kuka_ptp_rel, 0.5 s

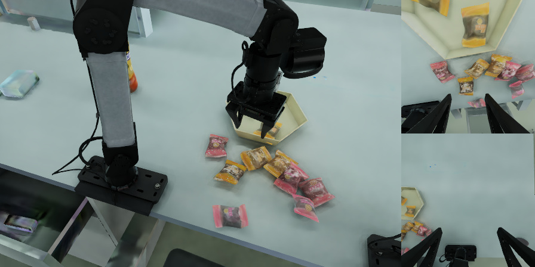R joints -12 76 97 -85 -5 -12, 271 -353 307, 45 1 -89, 2 -100 0, 95. L joints -58 96 75 -69 0 -46, 156 57 111, -1 1 -100, -22 -97 -1, 58. Camera -279 25 551, 64 22 -73, 32 -95 -1

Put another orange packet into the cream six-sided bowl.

L: PTP_REL {A1 -6.77, A2 -4.23, A3 -14.67, A4 10.48, A5 -0.36, A6 -7.34}
L: GRIP(58.8)
